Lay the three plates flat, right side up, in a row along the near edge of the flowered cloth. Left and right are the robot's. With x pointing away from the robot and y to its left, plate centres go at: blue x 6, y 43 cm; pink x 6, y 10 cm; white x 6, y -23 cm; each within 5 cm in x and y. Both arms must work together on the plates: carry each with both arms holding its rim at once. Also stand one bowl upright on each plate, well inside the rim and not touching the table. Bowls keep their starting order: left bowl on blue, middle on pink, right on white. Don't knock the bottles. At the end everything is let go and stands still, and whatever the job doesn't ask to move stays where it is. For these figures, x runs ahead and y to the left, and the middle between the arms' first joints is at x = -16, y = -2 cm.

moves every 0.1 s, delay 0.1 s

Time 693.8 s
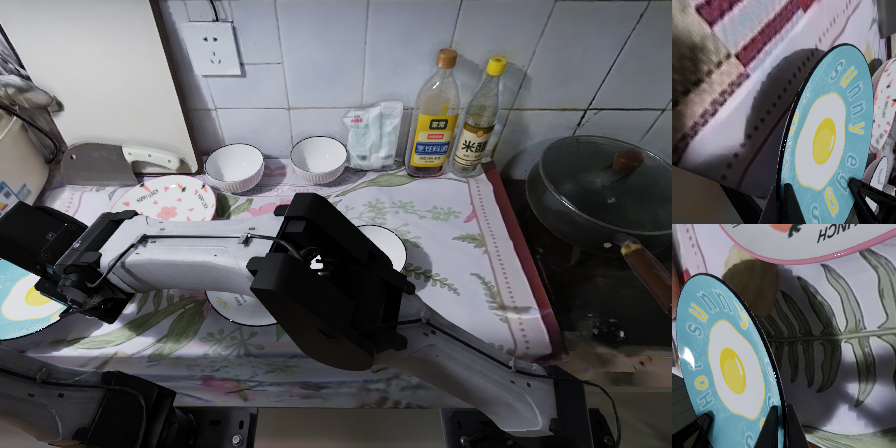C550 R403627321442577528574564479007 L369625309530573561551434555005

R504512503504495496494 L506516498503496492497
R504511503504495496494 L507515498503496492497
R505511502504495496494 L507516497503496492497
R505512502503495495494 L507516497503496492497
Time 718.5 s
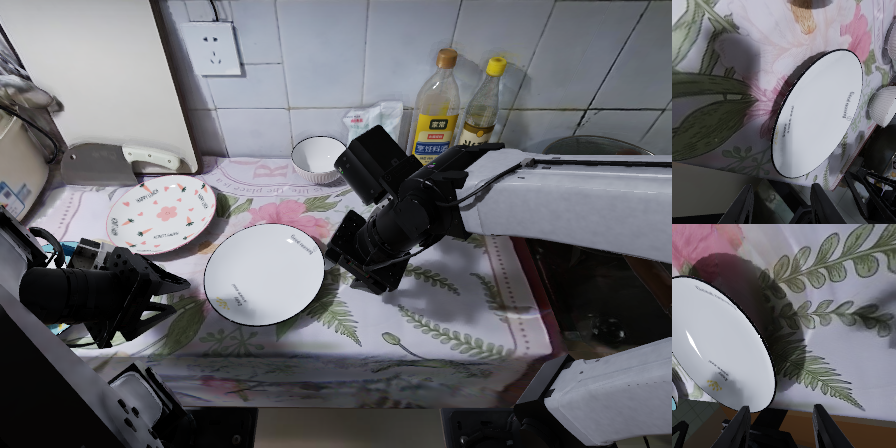C550 R499618325457589515580545460045 L444615314547578542551437559041

R486497504507495508500 L509508506508506498500
R486497503507495507500 L508506506508506498500
R486497503506496507500 L507505506507505499500
R486496503506496506500 L507504506507505499500
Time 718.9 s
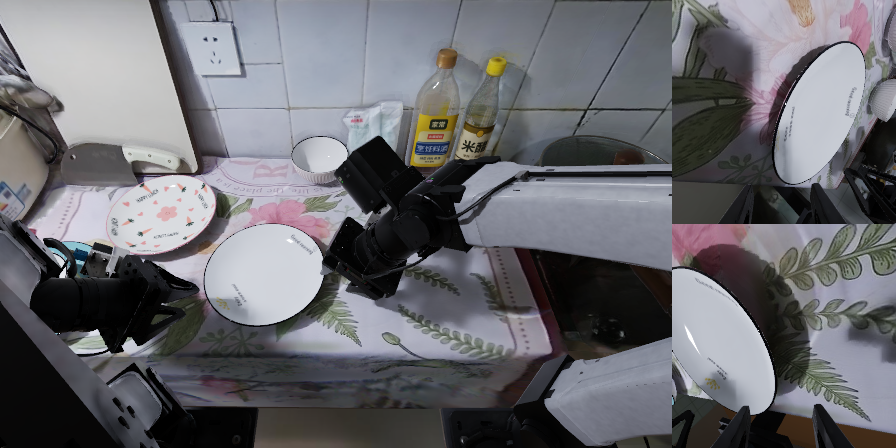C550 R498621324454587516580548463045 L446618315550575544552434554041

R487497503506496506500 L506503506506505499500
R488498503506496506500 L506503506506505498500
R489498502505497505500 L506502506506504498500
R489495503504497505500 L505500505505503498500
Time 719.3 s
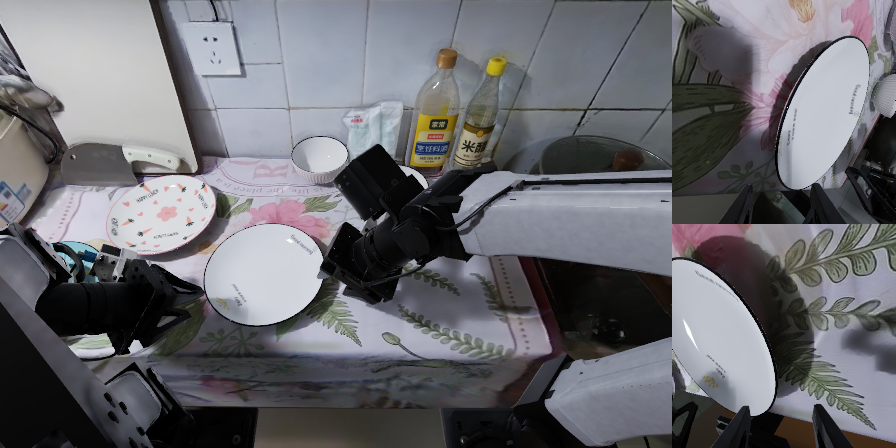C550 R496622323452586517579551467045 L447621315552574544554432550041

R489493504504498505500 L504497505505503499500
R491493504504498504500 L504496504504502499500
R491494504504499504500 L504496504504502499500
R492494504504499504500 L504496503503502498500
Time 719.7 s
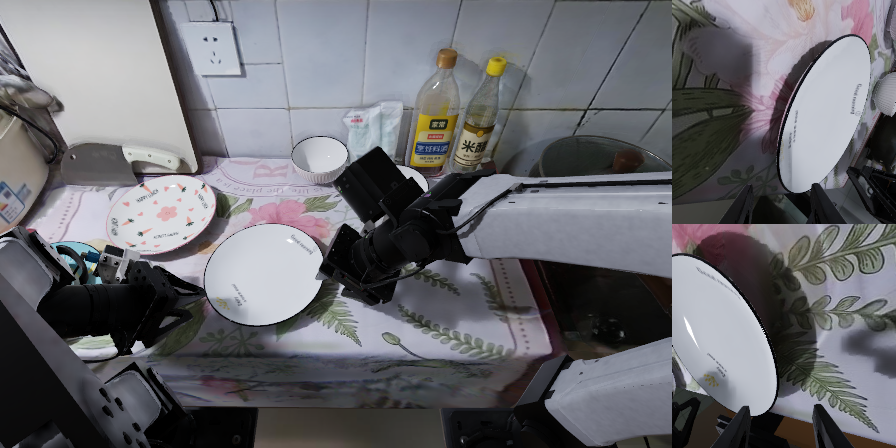C550 R496622323451585517579552468045 L448622316552573544555432549041

R493495504503499503500 L504495503503502498500
R496496503502499502500 L504496503503501498500
R497497501 L503497502
R498498501 L501498501
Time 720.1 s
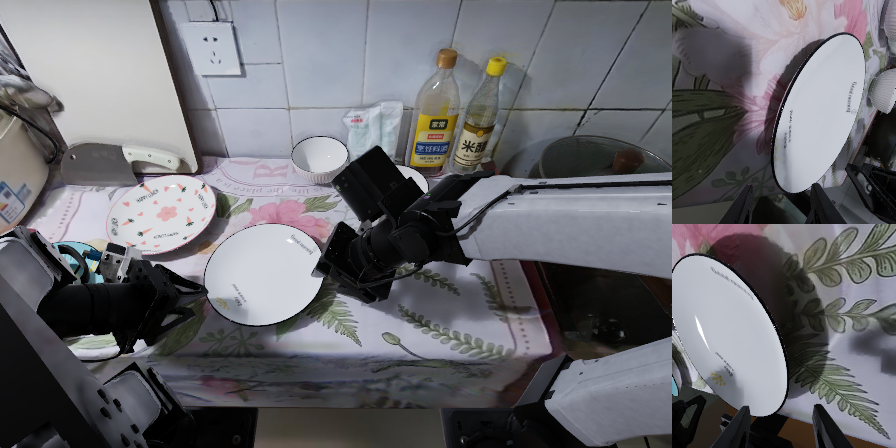C550 R494621324449584519578555470045 L448622316553572545555430546041

hold
hold
hold
hold
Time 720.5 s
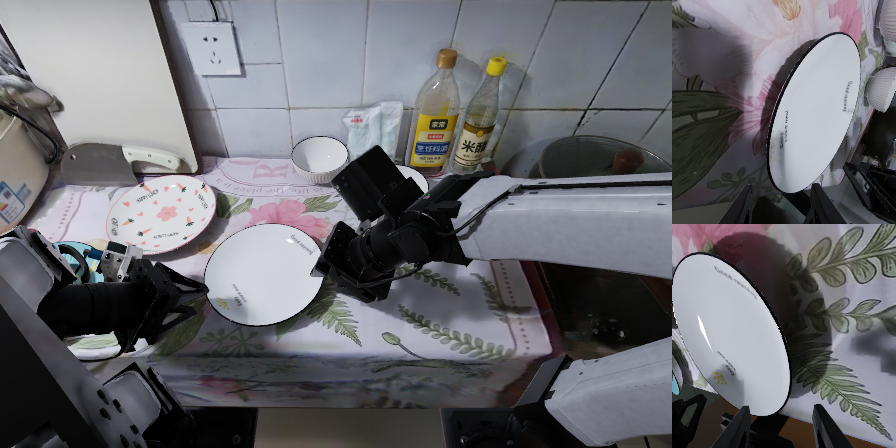C550 R494621324448583519578555471045 L449621316554571546554429545041

R499507500 L500508500
R498514500 L501516501
R496521501 L503521502
R496526500 L503522505
R493522502 L504517509
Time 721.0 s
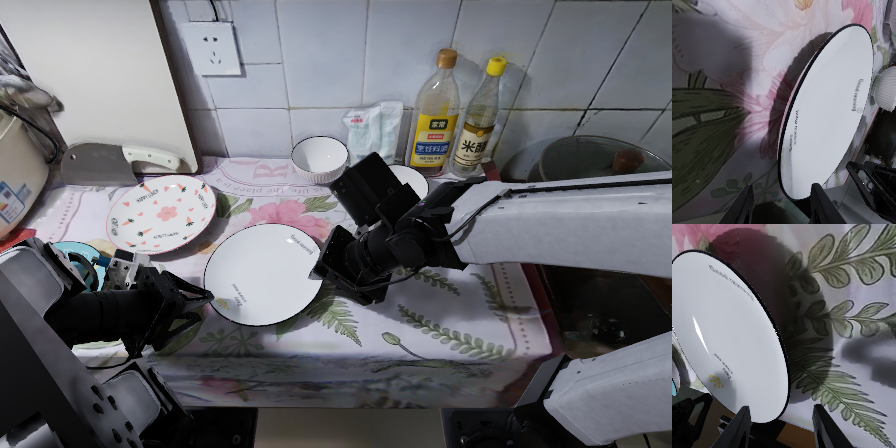C550 R493625324448583518578555471045 L450626316555571545554429545041

R491516504 L504513512
R491512505 L503508512
R492510505 L502506512500497501500
R495508504 L501504510500496501500
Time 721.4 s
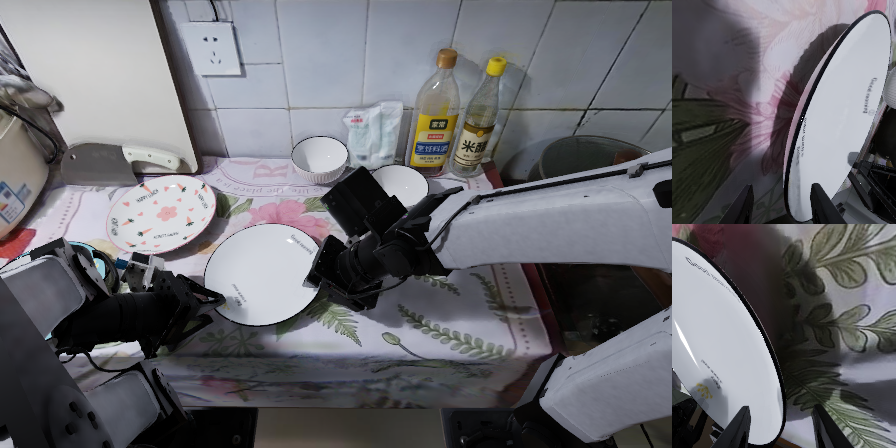C550 R490629325447583517579555472045 L453630317555571544555429544041

R496507503 L500504508500497501500
R498504503500503500488 L498503506500496501488
R499504502500503500488 L497502504499497501488
R501503502500503500493 L497502503499498501494
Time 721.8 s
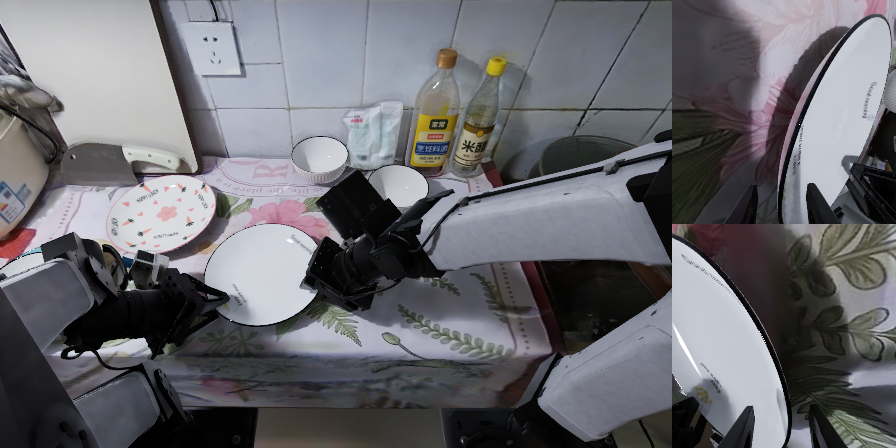C550 R488630325447583517578556473036 L454631319555570545555429545032

R502504502 L497502502
R503505501499503499500 L497502502
R503505500499503498500 L498502501
R503506500499502498467 L498502500499499500472
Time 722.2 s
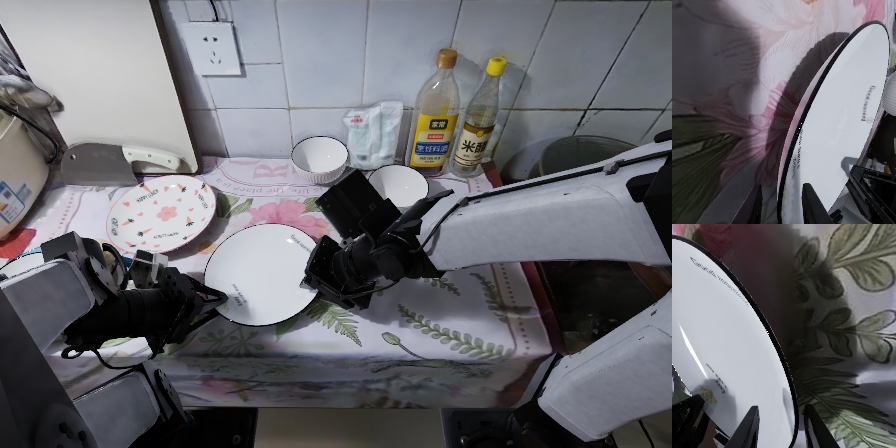C550 R488630326446582518577557472033 L454631320555570546554429545029

R503505499499501498467 L499502500499499500472
R503504499499501499487 L499502499499499500490
R502503498500498498493
R502503498500498498493
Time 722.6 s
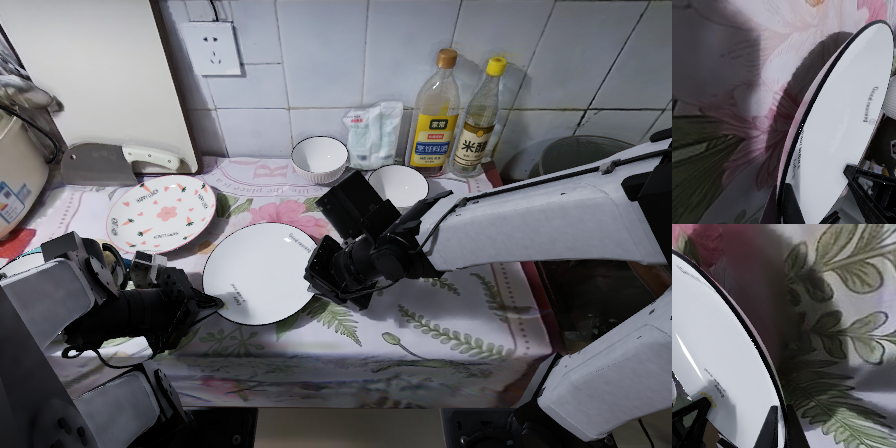C550 R488631326447582519576557469007 L453631320554571546553429547004

R502503498500498498493
R502498498 L499496500
R502493498 L500491500
R502482498 L500480500
R502472498 L499470501
R501473500 L498471503
R501480502503499499493 L499478504503502501497
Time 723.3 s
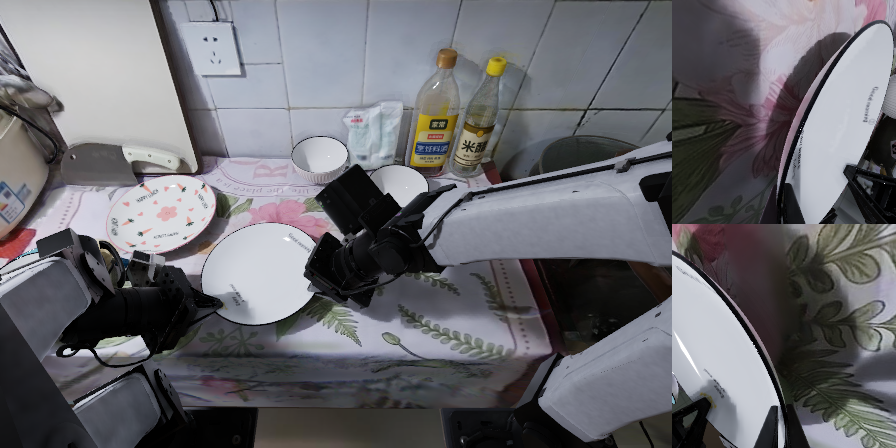C550 R488629325447583517577556468007 L454629319554572544553430549004

R502488501503499498493 L500487503
R502491501503498498493 L499489504503502501497
R501490502503499498493 L498489505503502501497
R501490502504499499493 L498489506504502502497
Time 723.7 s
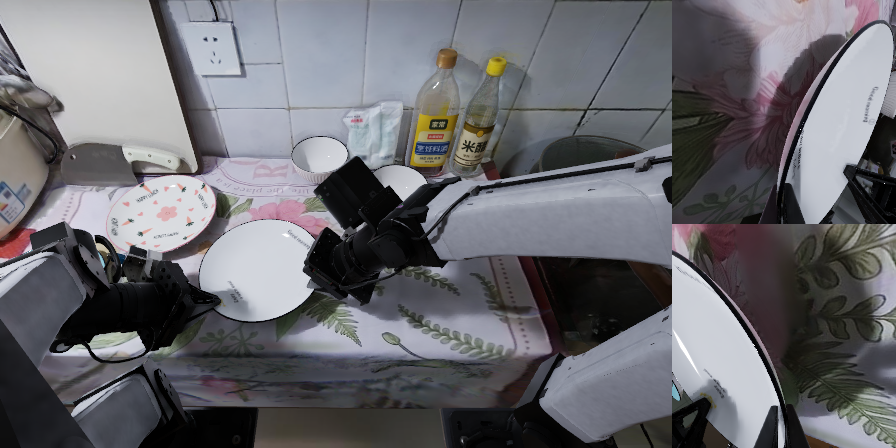C550 R488626325447583516577555467007 L454626318554572544553431549004

R501491503504499499493 L498490506504502502497
R502495502504498499493 L499493505504501501497
R502497501503498498493 L499496503503501501497
R501500501502498498493 L499498502
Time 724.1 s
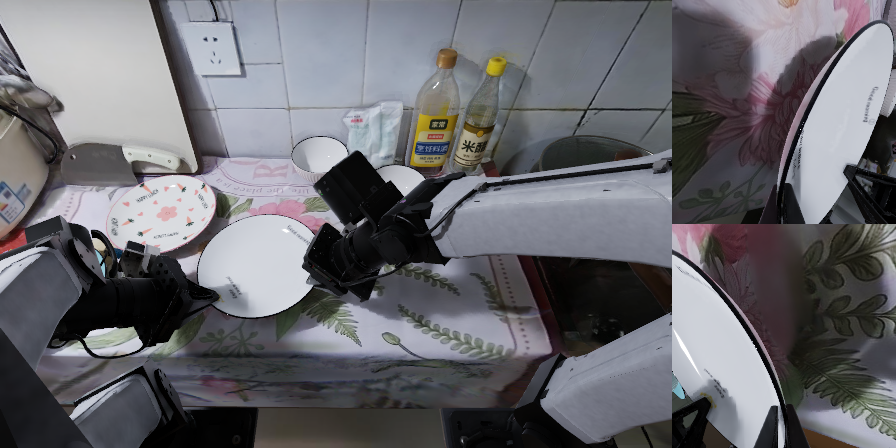C550 R488624325447583518576556468007 L453624319554571544553430548004

R501500501502498499493 L499499502
L499499502
hold
hold
hold
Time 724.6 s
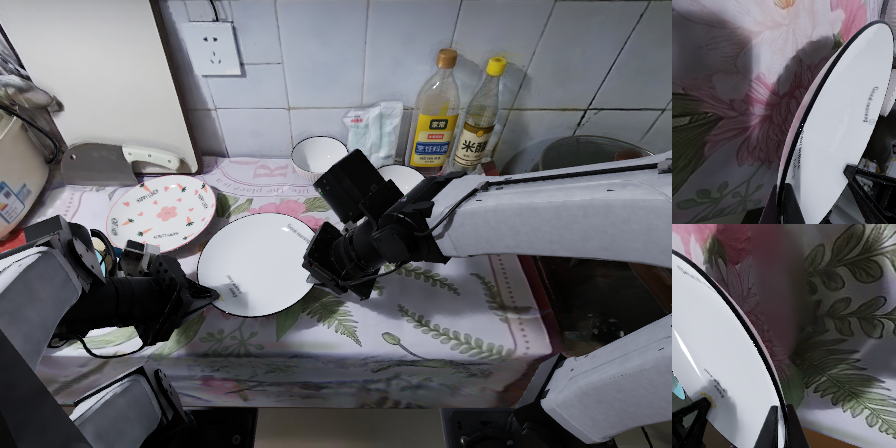C550 R488623326447583518577556468007 L453623319554571545553430548004

R501502500
R501502500
R501502500
R501502499
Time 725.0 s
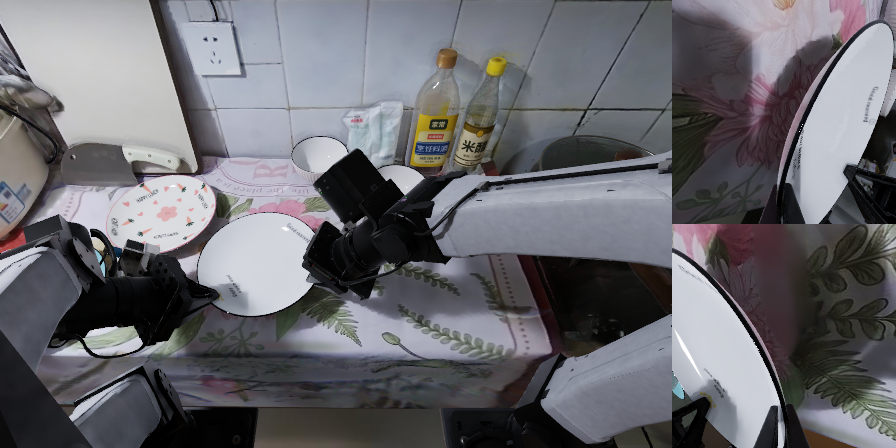C550 R488623326447583519577556469007 L453623319554571545553430548004

R501502499
R501503499
R501503498
R510497498499501499493 L509495500500502501497
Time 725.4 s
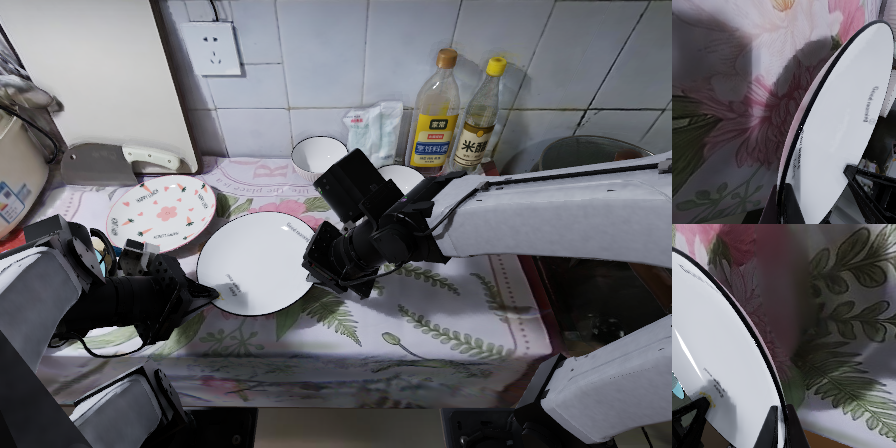C550 R488623326447582519577557470007 L453623319554571545553429547004

R519491497499503499493 L518490500500504501497
R533489494499505499493 L531489500500506500497
R541492492498507499493 L539491499499506500497
R544496490497507499493 L543495499498506499497
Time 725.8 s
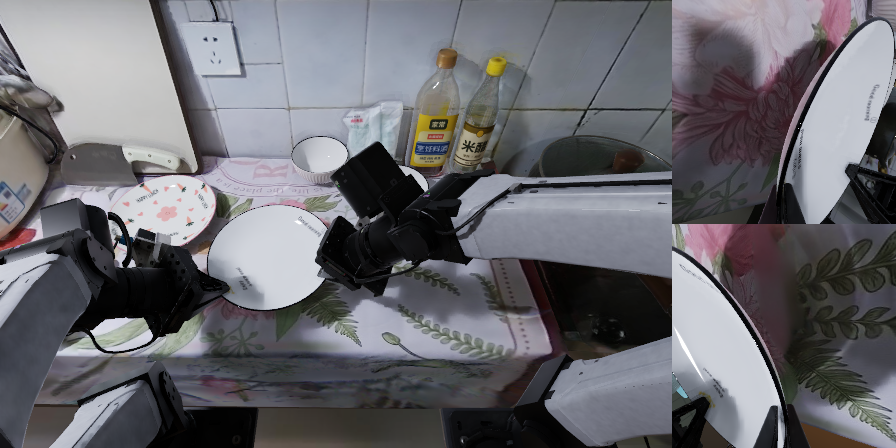C550 R495619326447582522576558469007 L459619321555571544557429542005

R545500490496508499493 L543500500496505498497
R545504489496509498493 L544505500496505498497
R546506488496509498493 L545508500495506498497
R534506490496507498493 L533509500496504497497
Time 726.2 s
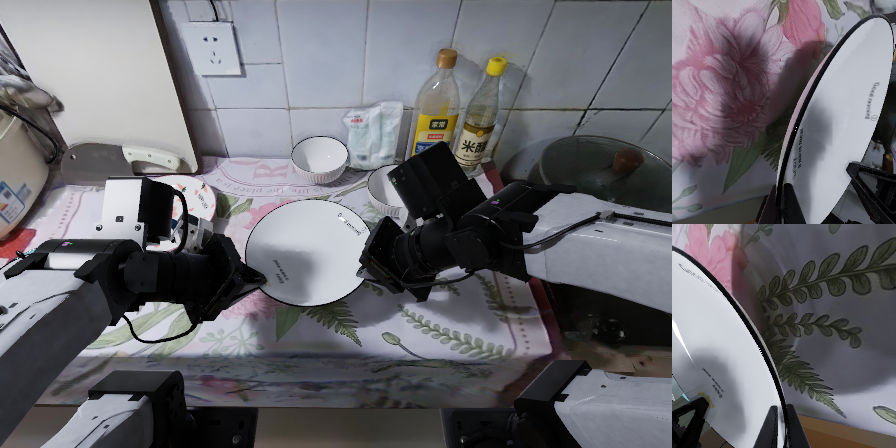C550 R507617324448581527573558464008 L472617322558571540562430536005

R533506492496508499493 L533508502496504497497
R536506492496509499493 L536507502497505497497
R543505490497510499493 L543507502496507498497
R533502492498508499493 L533504502497505498497
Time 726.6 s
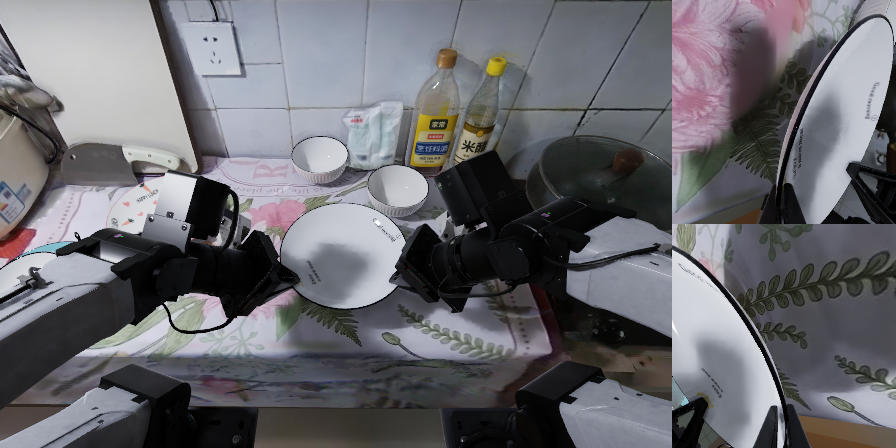C550 R521619322452582530570557456008 L485618323561572533564430531005

R532500493498508500493 L533502504498505499497
R534500494498509500493 L535502504498505499497
R540501492498510501493 L542503505498507499497
R530501493498508500493 L532503504498505499497
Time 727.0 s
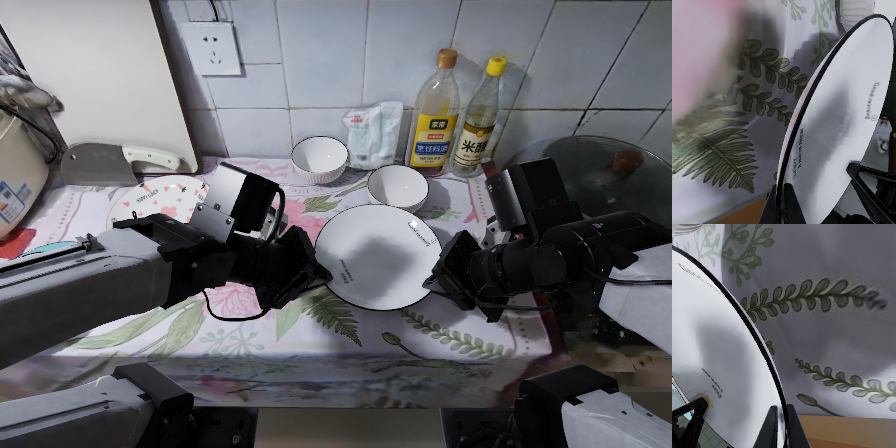C550 R533619320455583534565556450008 L497618324564572527567430526005

R530501494499507500493 L532503504498505499497
R532501495499508501493 L534503504498505499497
R539501494499509501493 L542503505499506499497
R529500495500507500493 L532503504499504499497
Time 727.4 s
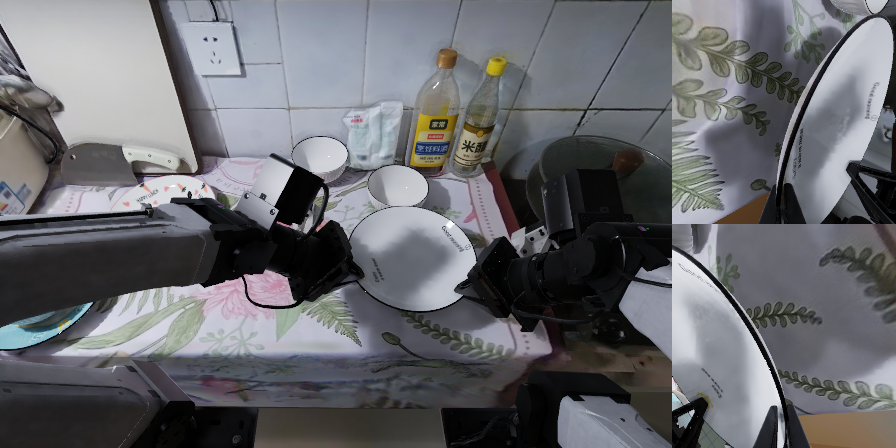C550 R544619318458583537561556443008 L509619325566572521569430521005

R528502497500506500493 L531506504499504499497
R530504500501507500493 L531509506499503499497
R531505501502506500493 L534510507499503499497
R525510502502505500493 L527515507500502499497
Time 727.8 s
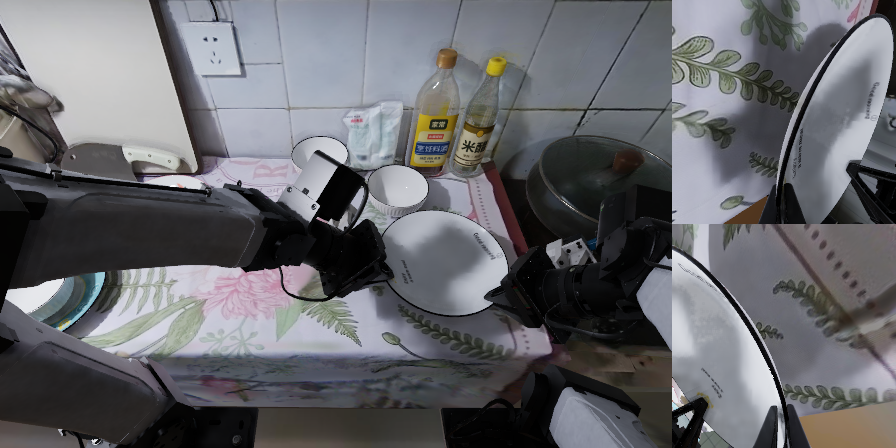C550 R554621316461583539556555438008 L520621326568572515570431516005

R518511503503504500493 L519516506
R513512505503504500493 L515516507501500498497
R511507507504503500493 L512511508
R508505509504503499493 L509509509502500498497
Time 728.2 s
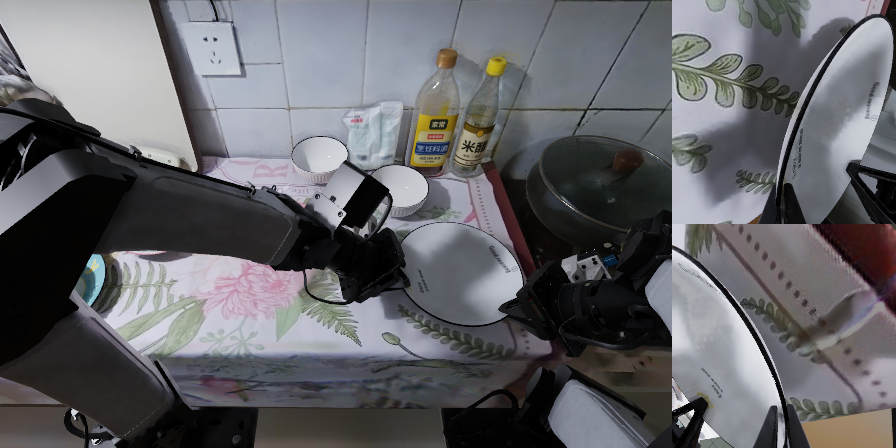C550 R559626314462584539553554435008 L525626325568573510571432515005

R506504509504503500493 L507508509502499498497
R505505509504503500493 L505508509502499498497
R504503509504502500493 L505507509503499498497
R504502509504502500493 L504506508503499498497
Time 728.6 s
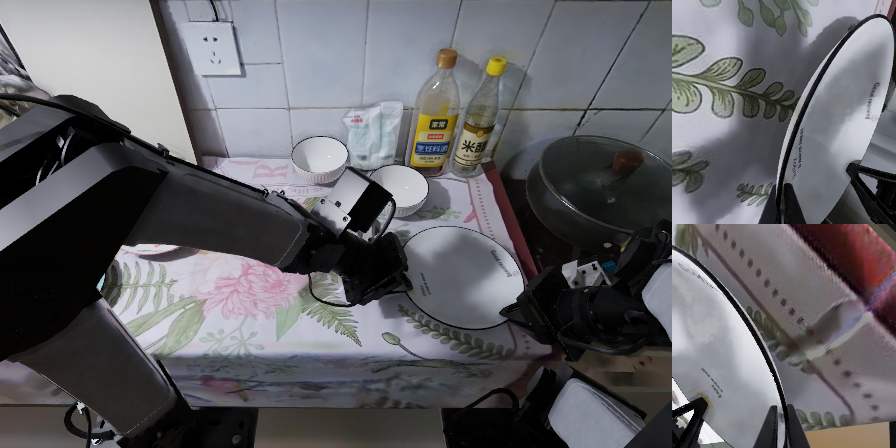C550 R560629314462584539553554434008 L527629326568573509572432514005

R503502509504502500493 L504506508503498498497
R503503509504502500493 L503507508502498498497
R502503508504502500493 L503507507502498498497
R502501508503502500493 L502506506502498497497
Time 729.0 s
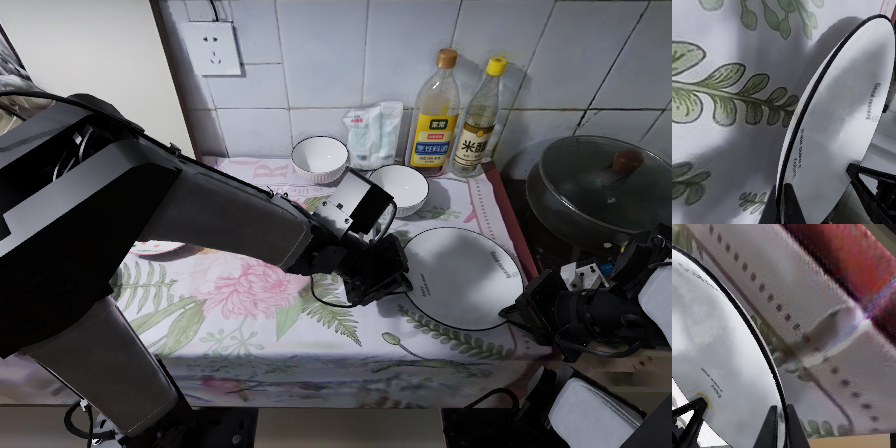C550 R560630314463584540553555435008 L527630326567573510572432514005

R502500507503502500493 L502504506502498498497
R502499506502502501534 L501504505502498498531
R501499505502502501534 L501504505501498498531
R500497507501505503525 L500505504499497498521
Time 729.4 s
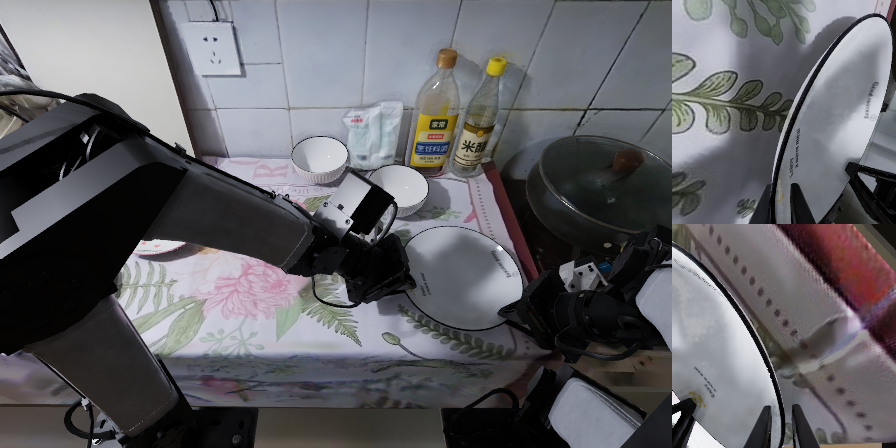C550 R561632314465585539559553439028 L528630327569572512571430509024

R498495509501510507500 L495510500495495501500
R498494509501511508500 L492513497493495502500
R498495507500512509500 L492512496493496503500
R498495506499511509500 L493510496494497503500
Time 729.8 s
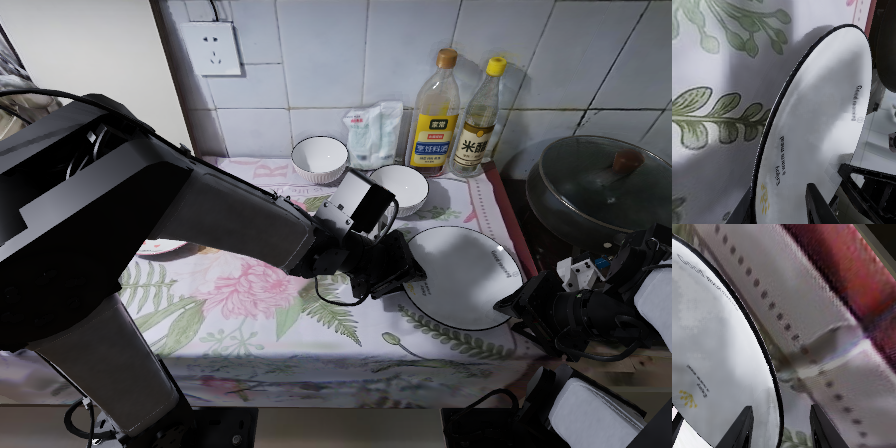C550 R562632315466585540562552441041 L529629329571569513569428508034

R498496504499510508500 L495507497496498502500
R499497502498508506500 L495505497497499502500
R500498501498507504500 L496504498
R501499501498505502500 L497502499
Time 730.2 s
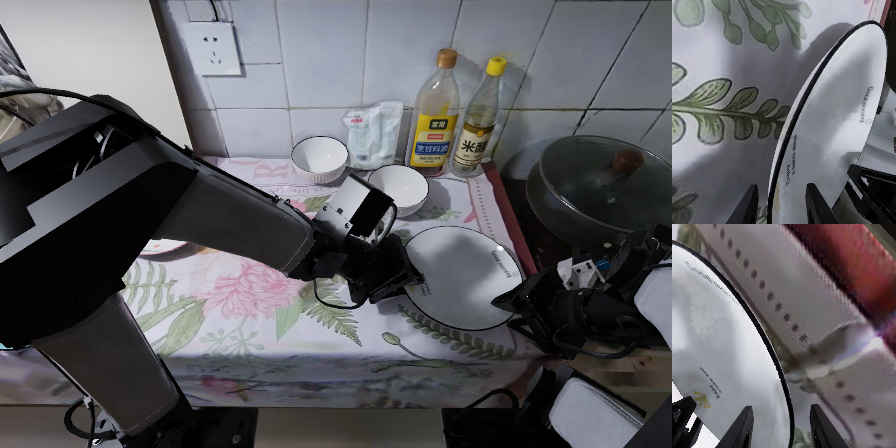C550 R561631316463583542556556438041 L528631328570571512570429511034

R501499501499503501500 L498501500
hold
hold
hold
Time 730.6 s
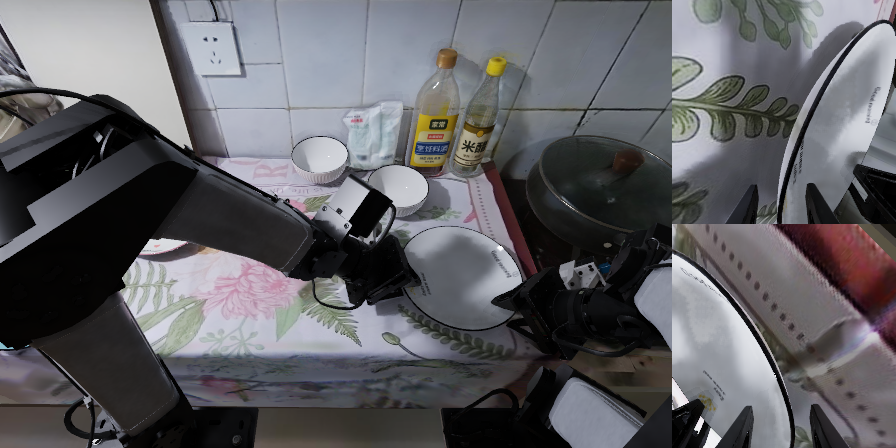C550 R561631316463583542552556435041 L528631328569572512571430513034

hold
L501499500
hold
L501498500
L501499500
L501499500
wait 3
R503493497 L496490500
R505485494 L490481499
R504469493 L487460498502502502500
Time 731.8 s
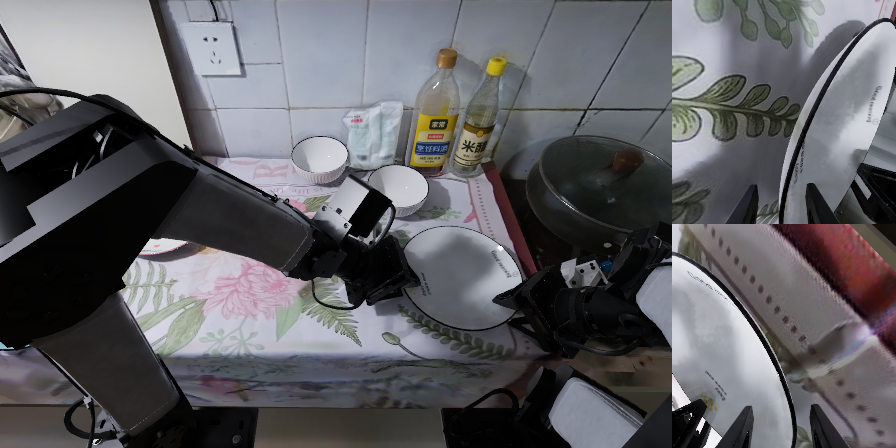C550 R562630316464583543553556436041 L527631327568572511571431513034

R499459490 L488441497505505505500
R487453495498494504500 L480439495508510510505
R476454498497492506500 L467450492509513516505
R463470505496491507500 L452480487507513521500
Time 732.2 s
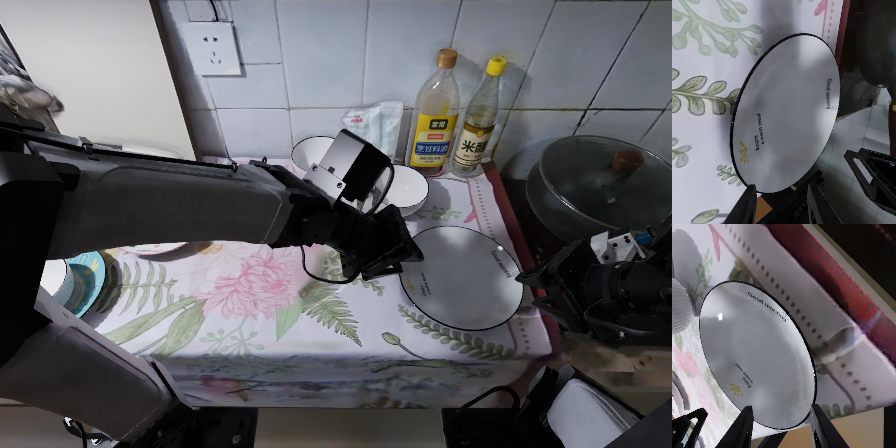C550 R565615318467582546556556440041 L525613329569572513572431503038

R456485511495492508500 L446500484506512523500
R460496513495496508500 L451508484505511520500
R468499519496499505500 L455506487507512518500
R472500526498500503500 L457502490508512517500
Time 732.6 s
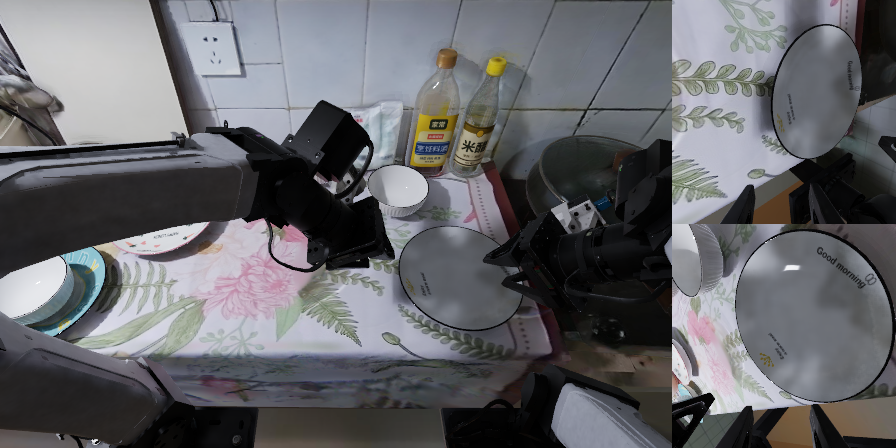C550 R551609321456581539563558448041 L512610326557582511582444491039

R474500528500500502500 L460501492508511516500
R473499531501500502500 L461501493509512516500
R472499533502500501500 L461500494509512516500
R473498532503499501500 L463499495509512515500
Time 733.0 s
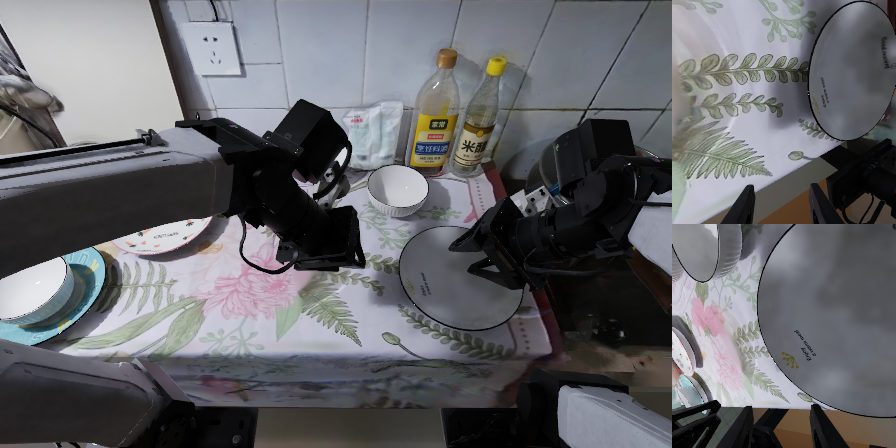C550 R540610327451581533565559452041 L502611324546588511587457478039

R471497533504498501500 L462499496509512515500
R470498533504497501500 L461499496510512516500
R470498531504496501500 L463499497509511515500
R469497531504496502500 L463500497509511516500
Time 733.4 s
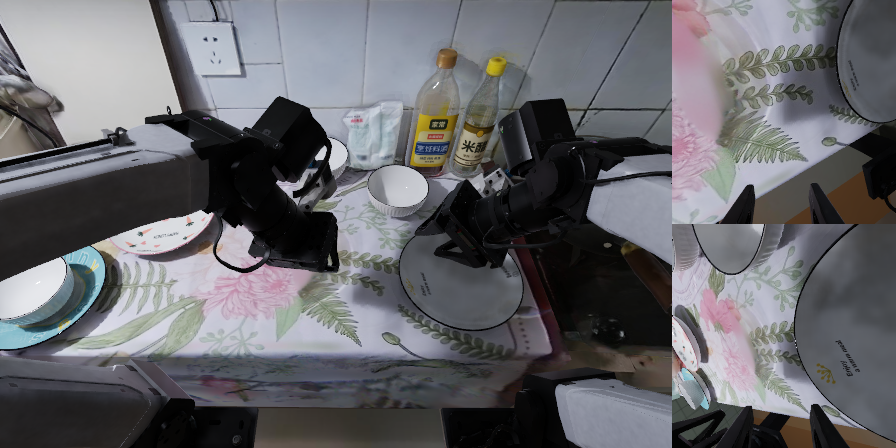C550 R530610334448580530568560458041 L492611323537592513588470464039

R467497531504495502500 L461502496508512517500
R468497529504495502500 L463503496508511516500
R466498528504494502500 L462502496508512517500
R464499528504494502500 L461502497508512517500
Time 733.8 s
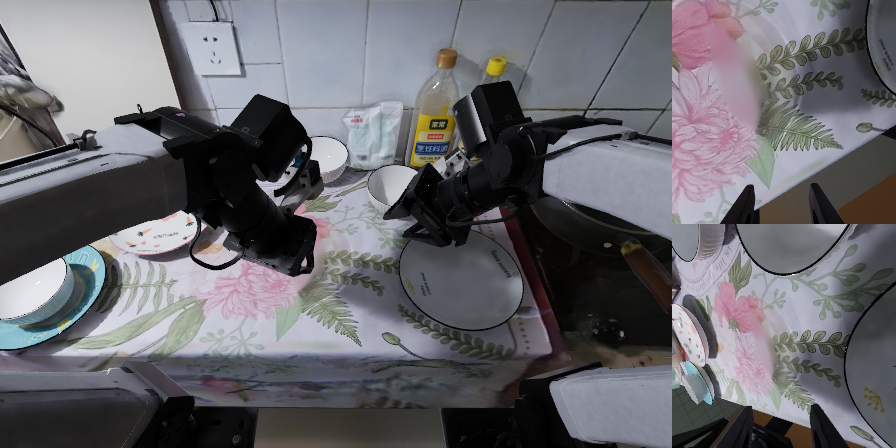C550 R519609342444578527570562465041 L483610323527595518587484453039

R465499526504494501500 L463502498507511516500
R464499526504493501500 L462503498507511517500
R463499525504493502500 L462502498508512517500
R465500524503493502500 L464501499508512516500
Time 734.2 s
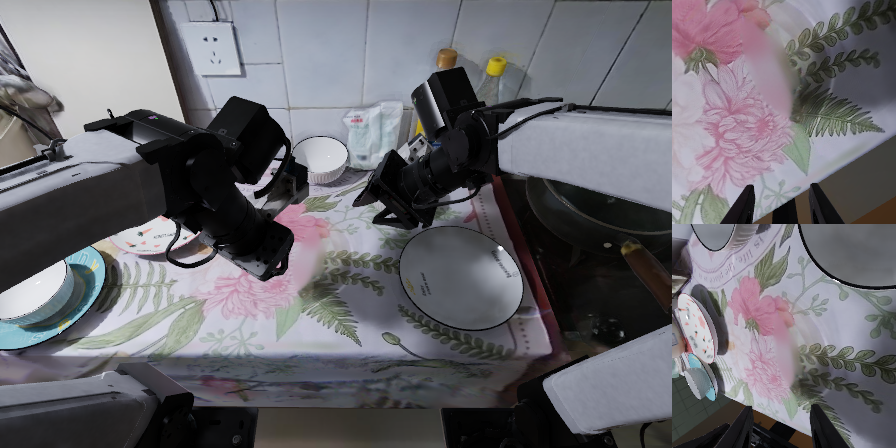C550 R508609348440577524572564474041 L474611324517596523582499443039

R463501522503493502500 L464501500508512516500
R461501521503492502500 L464501501508512517500
R461500519503491502500 L466501501507511517500
R460501518503490502500 L465500503508512517500
